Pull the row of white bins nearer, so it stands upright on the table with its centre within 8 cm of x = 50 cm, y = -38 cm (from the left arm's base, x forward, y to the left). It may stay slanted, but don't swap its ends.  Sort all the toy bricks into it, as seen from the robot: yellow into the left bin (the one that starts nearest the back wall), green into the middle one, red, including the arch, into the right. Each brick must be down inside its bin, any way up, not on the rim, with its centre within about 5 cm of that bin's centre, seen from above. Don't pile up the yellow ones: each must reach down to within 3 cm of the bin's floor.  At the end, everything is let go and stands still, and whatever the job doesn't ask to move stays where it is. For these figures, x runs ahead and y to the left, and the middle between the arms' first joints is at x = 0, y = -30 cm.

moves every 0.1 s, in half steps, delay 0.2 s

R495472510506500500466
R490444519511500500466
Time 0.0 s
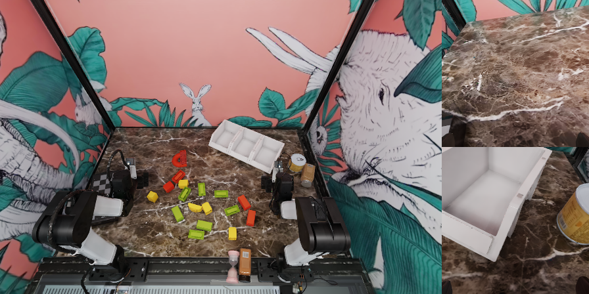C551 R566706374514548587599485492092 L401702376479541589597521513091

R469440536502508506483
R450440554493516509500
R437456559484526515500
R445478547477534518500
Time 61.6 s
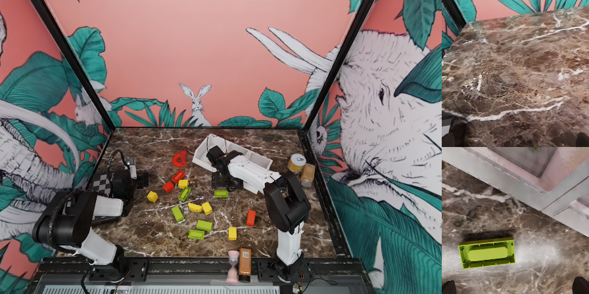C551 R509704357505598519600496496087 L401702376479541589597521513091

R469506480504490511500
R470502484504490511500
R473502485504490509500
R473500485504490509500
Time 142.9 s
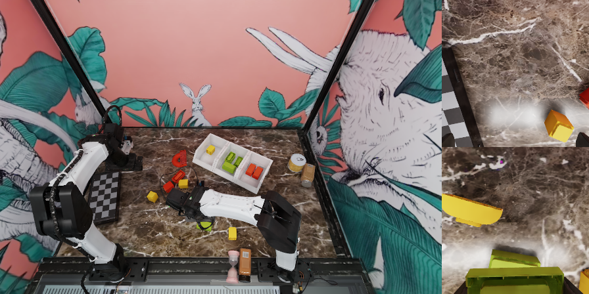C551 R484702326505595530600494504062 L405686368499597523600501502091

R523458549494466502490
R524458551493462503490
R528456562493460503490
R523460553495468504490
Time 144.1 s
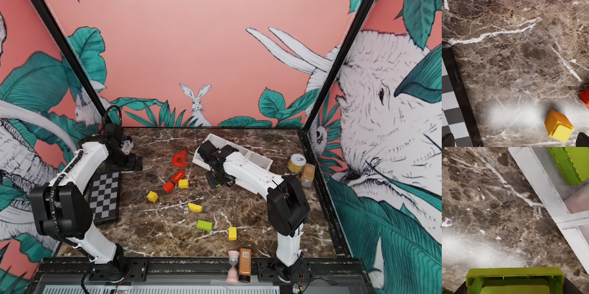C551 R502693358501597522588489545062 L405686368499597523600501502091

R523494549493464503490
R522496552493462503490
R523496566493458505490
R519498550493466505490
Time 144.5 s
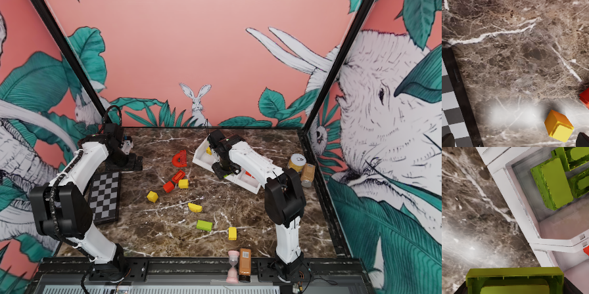C551 R507692368501598520582488556062 L405686368499597523600501502091

R524500551493466505490
R522502552493464505490
R525504563493462505490
R521506548493468505490
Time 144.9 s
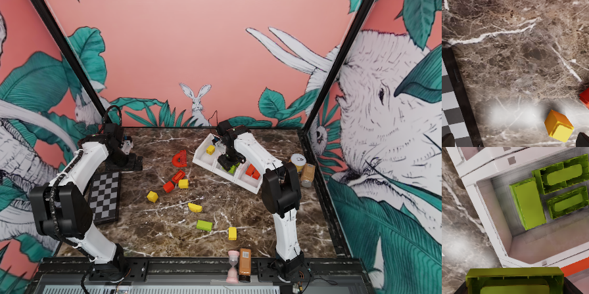C551 R513692379499598519573488567062 L405686368499597523600501502091

R522514545491470505490
R518516540491470505490
R514518546492470507490
R515518539492474507490
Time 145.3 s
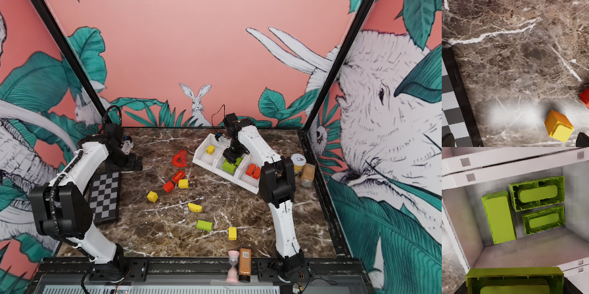C551 R518694390498599517563488577062 L405686368499597523600501502091

R512514525492478507490
R504514511492482507490
R496514506493484509490
R493516505493488509490
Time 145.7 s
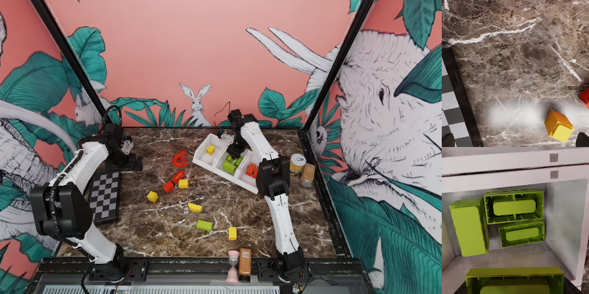C551 R521697397497599515556489582062 L405686368499597523600501502091

R494518507495490508490
R496516506495492508490
R496514506495492508490
R495512508495492510490
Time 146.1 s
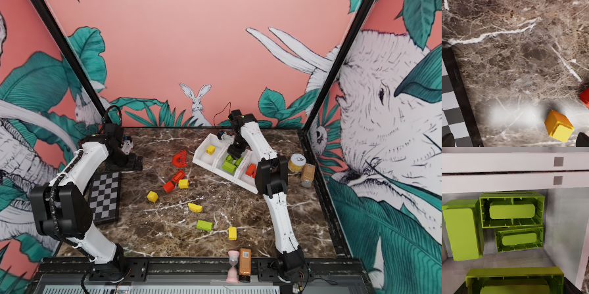C551 R522700399497599513552490585062 L405686368499597523600501502091

R496510506495494510490
R494508500495496508490
R493502498497496510490
R492500497497496510490
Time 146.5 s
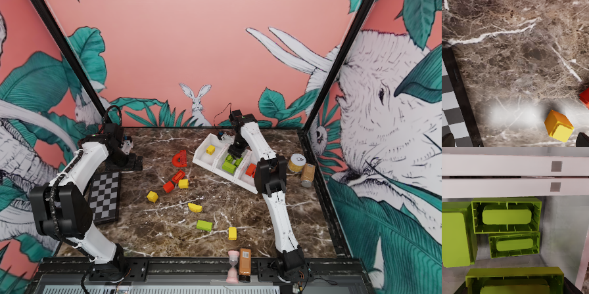C551 R522702401497599513550491586062 L405686368499597523600501502091

R492500497497498510490
R493500494495498508490
R493500494495498508490
R492500495495498510490
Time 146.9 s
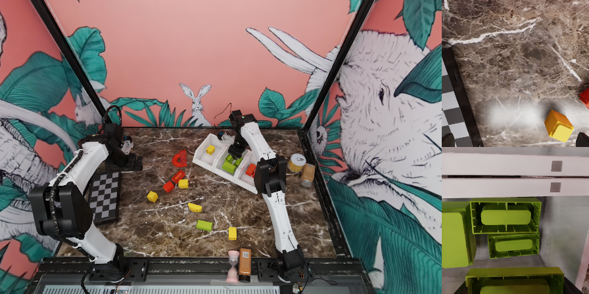C551 R522702401497599513549491587062 L405686368499597523600501502091

R492502495497498510490
R492502495497498510490
R493502494495498508490
R492496497497498510490
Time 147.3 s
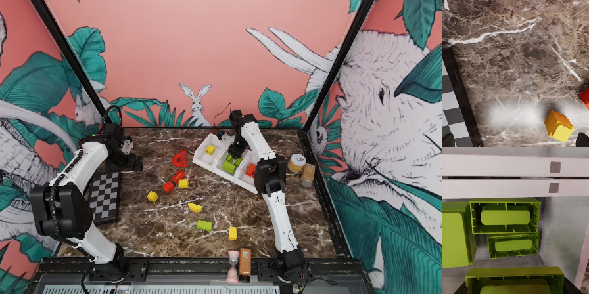C551 R522703400497599511549492587062 L405686368499597523600501502091

R491494499499498509490
R492498497497498510490
R492498497497498510490
R492498497497498510490
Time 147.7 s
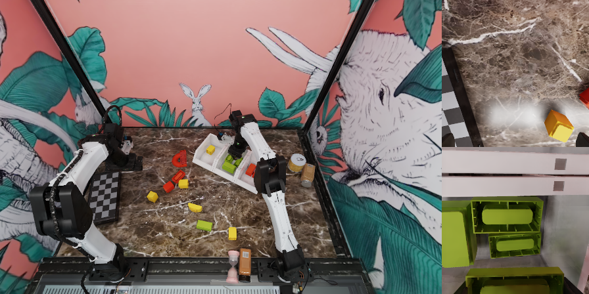C551 R522703400497599512549491587062 L405686368499597523600501502091

R492498497497498510490
R492498497497498510490
R492498497497498510490
R492498497497498510490
R494498496497498508490
R497498497498500505490
R497498497
R497498499
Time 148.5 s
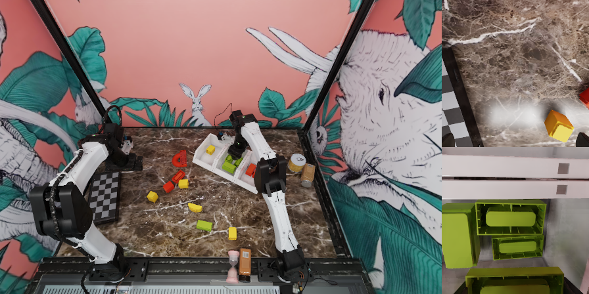C551 R522703400494599511549493587062 L405686368499597523600501502091

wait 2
R498518494496500501490
R498540490491500499490
R499554485487500499490
R498556490489500498490
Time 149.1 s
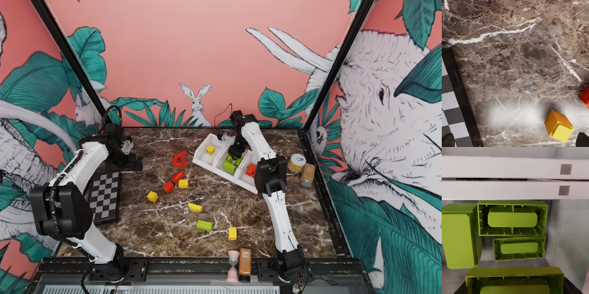C551 R522704399493599509549495587062 L405686368499597523600501502091

R498554494489500498490
R500554494489500498490
R499538496493500498514
R498518501497500499514
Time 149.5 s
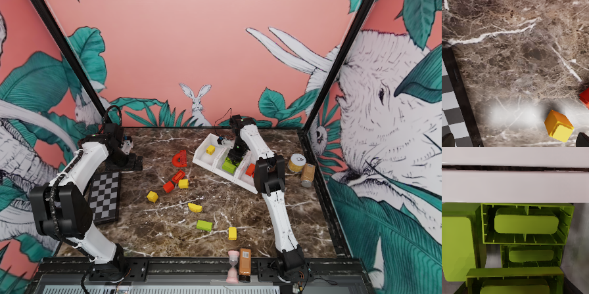C551 R522711397494600503549500587062 L405686368499597523600501502091

R498516501497500499513
R498514501
R498514501
R498514501
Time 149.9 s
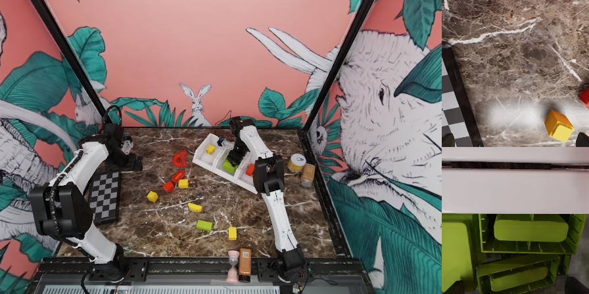C551 R522712397494600502549501587075 L405686368499597523600501502091

R496476506507500502500
R495438510517500504500
R494416513521500505500
R494394513526500507500
R485378489527498509500
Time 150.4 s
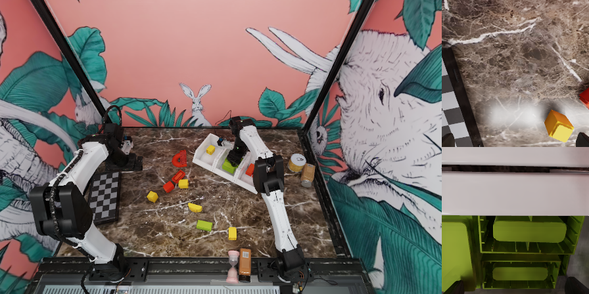C551 R522711397494600503549501587075 L405686368499597523600501502091

R474374465525496510500
R466406440518494508500
R455440434516492507500
R448472426509490507500
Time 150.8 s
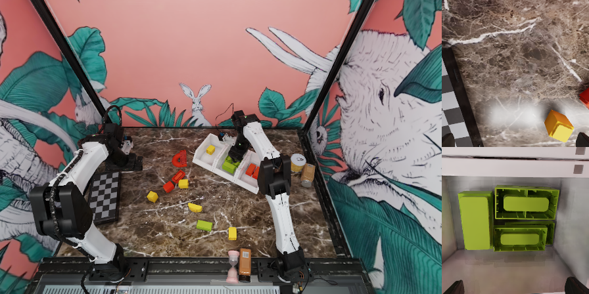C551 R522697394492599510548495587075 L405686368499597523600501502091

R448486428507492508500
R451484433510494509500
R453478434513494510500
R451472433513492512481
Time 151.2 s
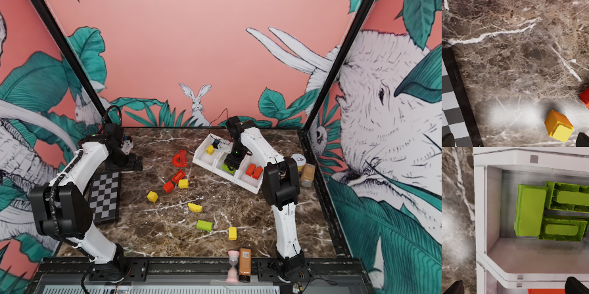C551 R516695380490599509542496590075 L405686368499597523600501502091

R450474431513492512481
R450478431511492513489
R451484429509494512500
R451486429509494512500
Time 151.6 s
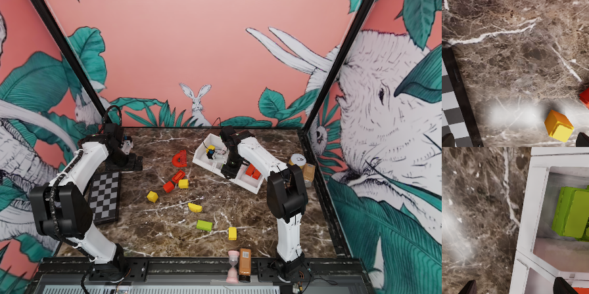C551 R510695367488599509537496593057 L405686368499597523600501502091

R452486426509494512500
R452488426509492512500
R452488426509494513500
R452490426509494513500
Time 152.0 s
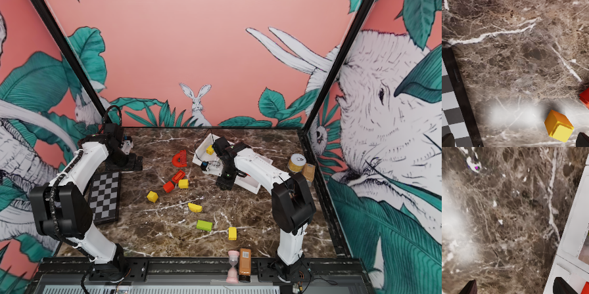C551 R504696353485599508531497595056 L405686368499597523600501502091

R452494426507494512500
R451496429507496512500
R453498428507496512500
R455506427506496510500
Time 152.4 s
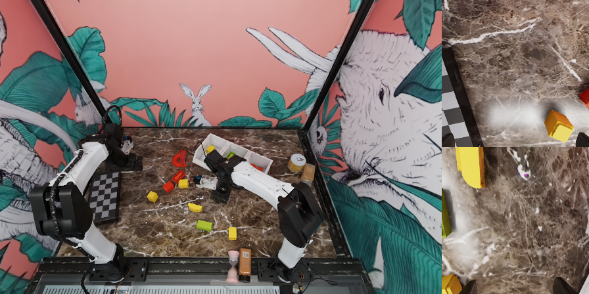C551 R497697338482598508524497597056 L405686368499597523600501502091

R458508435506498510500
R461510449508500510500
R468506461508502510500
R476498482508504510500
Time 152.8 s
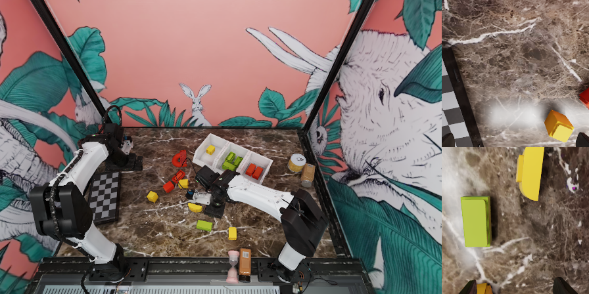C551 R492700327480598506519498598056 L405686368499597523600501502091

R479498491509506507500
R483502494509506507500
R485508489508502505500
R487508490507502506500
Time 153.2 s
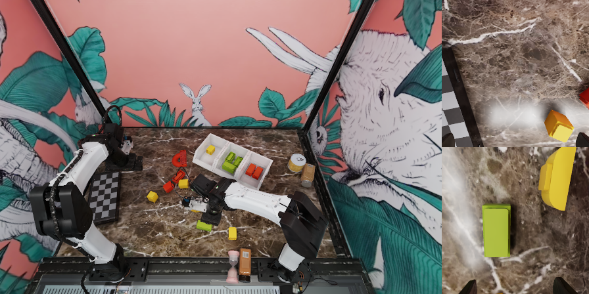C551 R489702322479598506518498598056 L405686368499597523600501502091

R487504494507502506500
R485504495507502506500
R484506493507502506500
R486508492506502504500
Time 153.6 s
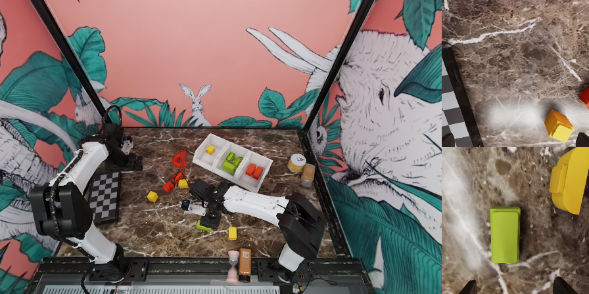C551 R488704320478598505518499598056 L405686368499597523600501502091

R490506495506502504500
R491502499508502503500
R493502503507502502500
R494500502505502502500
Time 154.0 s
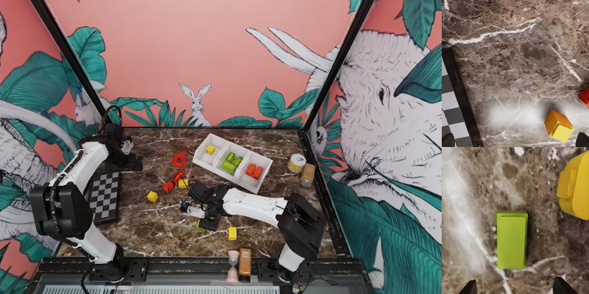C551 R487706318477597506518498598056 L405686368499597523600501502091

R495500504505504502500
R494500502505504502500
R494500502505504502500
R495500504505502502500
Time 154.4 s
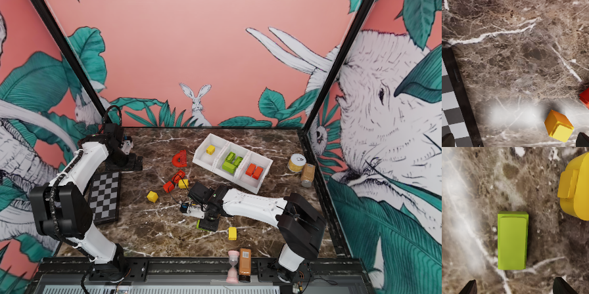C551 R487706318478597506518498598056 L405686368499597523600501502091

R495500504505502502500
R494500502505502502500
R494500502505502502500
R494500502505502502500
R495500504505502502500
R494500502505502502500
R496500501
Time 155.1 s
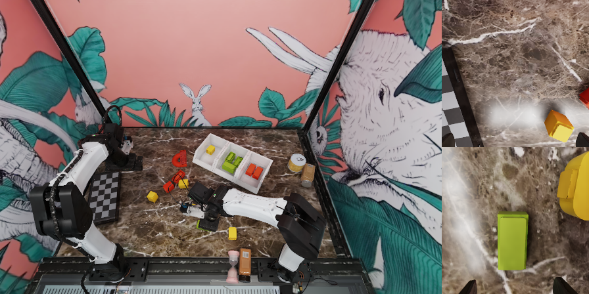C551 R487706318477597506518498598056 L405686368499597523600501502091

R496500501
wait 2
R491528504503502497500
R484558504501502491500
R484578504498502488500
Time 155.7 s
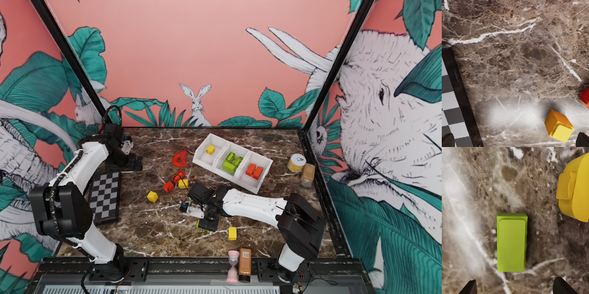C551 R487706319477597507518497598056 L405686368499597523600501502091

R488584502498502488500
R489564504499502492500
R489548504
R489528504502502499460
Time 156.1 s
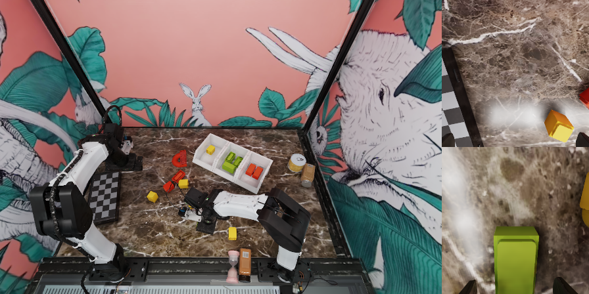C551 R485717318484599504518499598056 L405686368499597523600501502091

R493514503502502499460
R496506501502502499464
R500506500501500497471
R500506500502500499471
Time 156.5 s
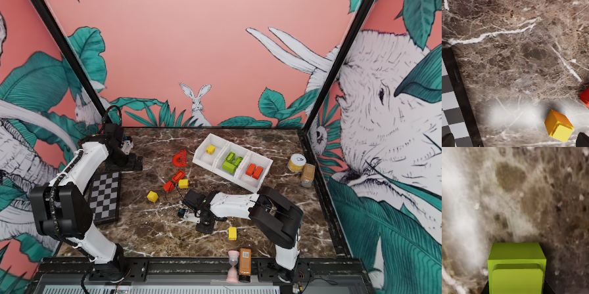C551 R484721319484599504519499598031 L405686368499597523600501502091

R500506500502500499471
R497476508503500503490
R495446515505502509490
R510416543505506507490
R521388571505510507490
R529392587506510504490
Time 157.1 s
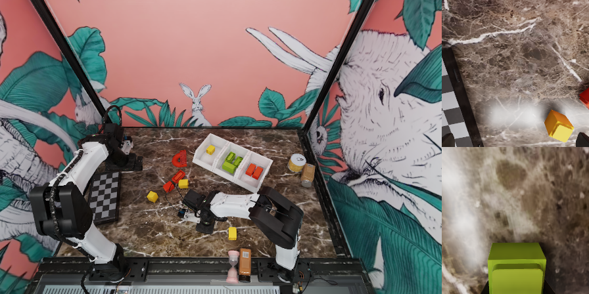C551 R485720319485599504519499598031 L405686368499597523600501502091

R539416579503508501490
R545440562499504496490
R535460536
R529460542499500498490
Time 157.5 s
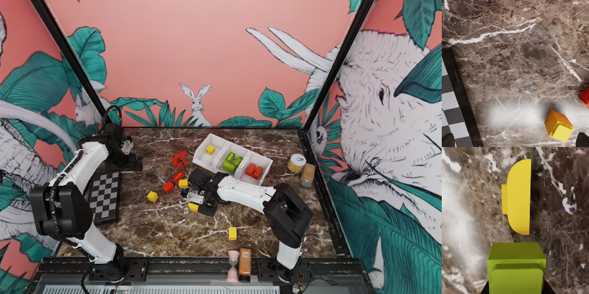C551 R487706333482598509528496596031 L405686368499597523600501502091

R528462551499502498490
R530458566500504500490
R525470555
R528478549497502499490
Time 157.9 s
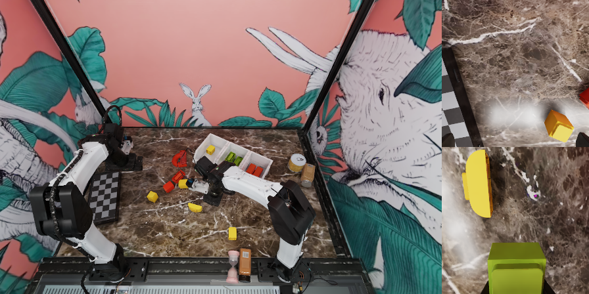C551 R492700342483598511531495595031 L405686368499597523600501502091

R528480551496502500490
R530476568498504501490
R525480555
R527482554498502501490
